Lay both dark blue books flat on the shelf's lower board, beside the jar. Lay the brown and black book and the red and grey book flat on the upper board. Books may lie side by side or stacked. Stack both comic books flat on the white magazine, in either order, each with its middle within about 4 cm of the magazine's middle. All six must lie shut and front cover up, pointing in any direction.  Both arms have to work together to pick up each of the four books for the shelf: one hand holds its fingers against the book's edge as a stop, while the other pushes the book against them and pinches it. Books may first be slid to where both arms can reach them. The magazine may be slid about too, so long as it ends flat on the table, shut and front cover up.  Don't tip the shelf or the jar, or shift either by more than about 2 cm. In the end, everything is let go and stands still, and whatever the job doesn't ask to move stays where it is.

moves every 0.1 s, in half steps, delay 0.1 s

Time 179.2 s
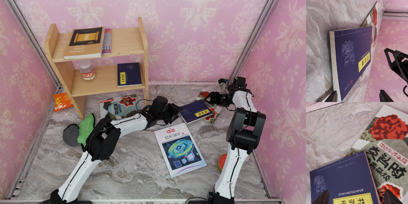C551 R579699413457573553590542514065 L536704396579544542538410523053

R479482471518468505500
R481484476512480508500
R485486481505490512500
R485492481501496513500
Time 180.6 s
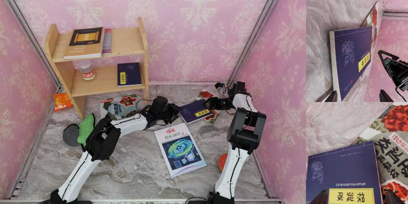C551 R576704409451572549587541527068 L536704396579544542538410523053

R493500490497502511500
R496500493497502508500
R496500496
hold
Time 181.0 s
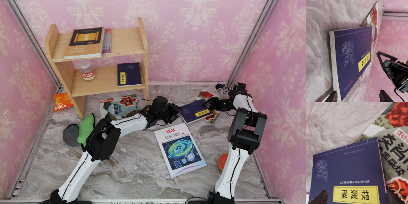C551 R575704407447570547585547526068 L536704396579544542538410523053

hold
hold
hold
R505476517518500500500 L511500509501490499500
R508454533534502502500 L519502518503480497500
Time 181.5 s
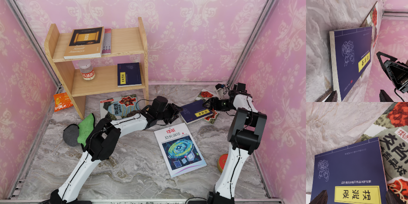C551 R575704408446570548584547526068 L536704396579544542538410523053

R511454536545504505500 L526504520504478496500
R514446539551504505500 L535506515503480494500
R513446532548502502500 L526520508502488496500
R513448529544500501500 L515536508499492499500
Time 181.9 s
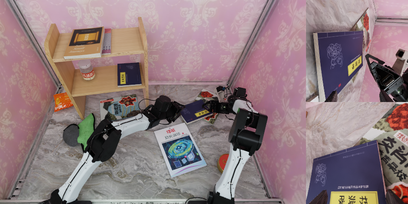C551 R575706409444562556582549529068 L539698397577540549534409522053

R507478520528500499500 L505564509496494501500
R505508514517500498500 L504580507494496503500
R504514513509500498500 L502584509494496503500
R501516510506500497500 L500590506493496504500
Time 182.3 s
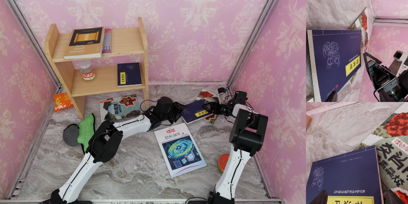C551 R576707410443555561582548533068 L541701397577540550533408522053

R498520510 L500592503491496505500
R495522507 L500590503493498507500
R493522507 L500594503493498507500
R490520507 L501588504493496507500
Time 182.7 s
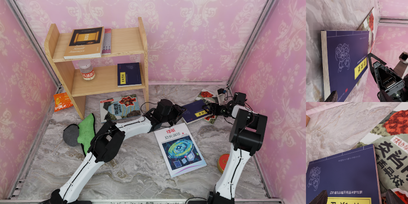C551 R576710410443555562582548532068 L541706397576541550534409524053

R488518508 L504578504491498508500
R491512508504500496500 L510560508494496505500
R488506508506500495500 L514548509496496504500
R490508507503500494500 L515546508494496505500
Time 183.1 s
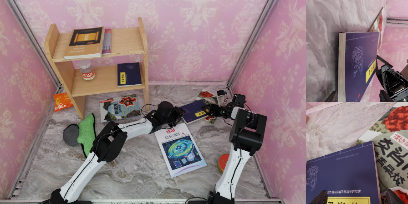C551 R576711409444554563582548533068 L541710398576543550535410525053

R491510505 L517552507493498507500
R491510505 L520562504491498508500
R494512505 L521568502488498508500
R491510505 L531566504490498507500
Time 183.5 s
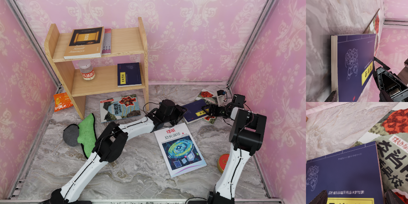C551 R576711410445554564583546533068 L543709400575543550535410525053

R489510502 L542566505490500507500
R482500500497494503500 L529574493488502508484
R470492497497492506500 L513582475487504509484
R459488497495488507500 L510546469494504500475
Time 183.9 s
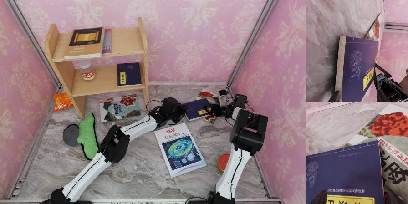C551 R580712411450555566586542530069 L546712404573545552537411527038

R459482497495488507500 L515502475503506489484
R465478497497490506500 L522446486512506478492
R483468499498492504500 L519412488517506471478
R496460501498490504500 L518384490523506463478
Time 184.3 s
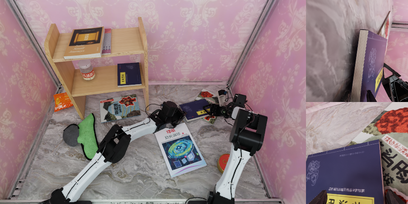C551 R578711410447556564584545530069 L545715401573544551536410526017

R507416502501490504500 L512362492523506463484
R518378505504492502500 L507356493522504464486
R519388507506494500500 L507390493516504472488
R520410504506496497500 L506420495512504478489
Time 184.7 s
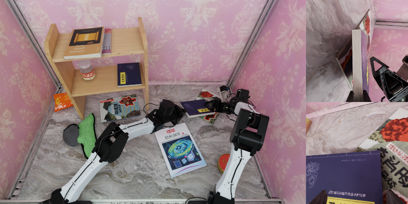C551 R580701412443555561581548532069 L544703399578534553527406520012

R511436501504496496500 L507440499511502482489
R507452502504498496500 L506452497508502485490
R508454506506498495500 L506450497509502486490
R512454511509498495500 L506452497508502488490
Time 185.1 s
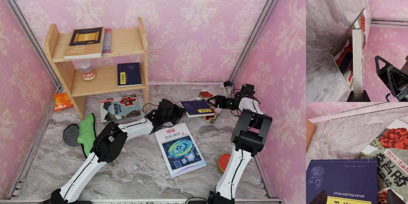C551 R581697412443556560581550531069 L544703399578533553526406520011

R515454514509498495500 L506454497508502488490
R512462511509498495500 L507454499508502488490
R508474506507498496500 L507454499508502488490
R504484504504498496500 L508454500508502488490
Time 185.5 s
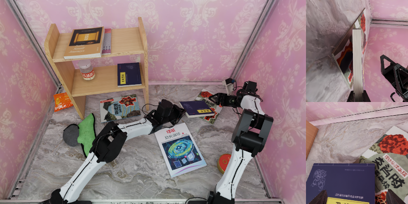C551 R582693413443555561581549531069 L543703398578533553526405520011

R504484504506498495500 L508454500508502488490
R504484507506498495500 L510454502508502488490
R504484507507498493500 L510454502508502488490
R505482509506498495500 L510454502508502488490
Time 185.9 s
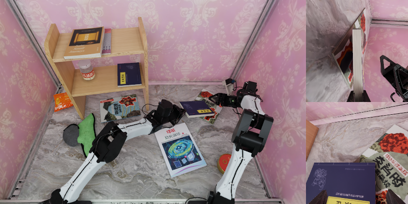C551 R582693412443555561581549532069 L543703398579532553526405519011

R505488506504498496500 L508456503508502488490
R504492504 L506462503508500490490
L504472502505500493490
R500506497 L501488501
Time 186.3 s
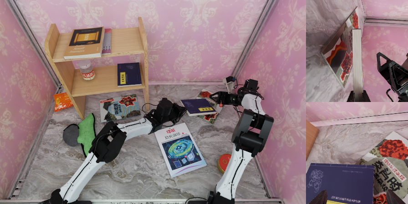C551 R583690413443554562582546534069 L544697398581527553521404516011

R500506497
R501506499 L500508500
R501506499 L500510500
R500504500 L500510500
R500504500 L500508500
R500504500 L500510500
R500504500 L500510500
R500504500 L500508500
R500504500 L500508500
R500504500 L500508500
L500508500
L500508500
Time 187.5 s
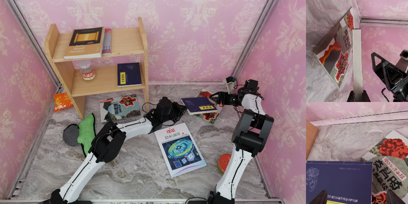C551 R583691413443555561582547534069 L544696398581526553520403516011

L500508500
L500506500
L500504500
L500504500
L500504500
L492478488501494499490
L484452477503486497490
L478436469504482496490
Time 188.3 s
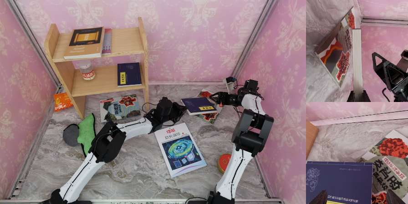C551 R583691413443555561582547534069 L544697398580527553521404517011

L468412459506478495490
L458396454509476492490
L446400452507474493490
L439414453509474495490
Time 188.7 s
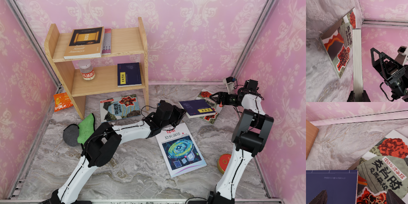C551 R583691413443555561582547534069 L540690389575530559522405519011

L434428454507472496490
L433442456506472497490
L430444458504472496490
L428440460506472495490
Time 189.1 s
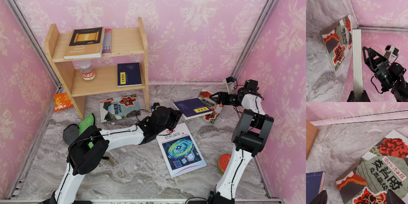C551 R583691413443555561582547534069 L531680378568529567521404520011

L427436464507472493490
L424436464507470493490
L420442465506468495490
L421452466503468497490
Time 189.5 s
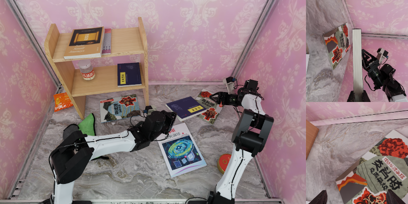C551 R583691413443555561582547534069 L523672372562527574518404520011

L417460465503468500490
L411470464501466504490
L407478463500466506490
L403484464500464506490
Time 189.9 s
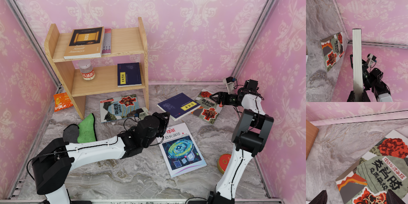C551 R583691413443555561582547534069 L513663365553523582513403519011

L400488467500464508490
L395492468500464508490
R500502500501502499500 L392494473501462510490
R501500501 L389496476502460509490
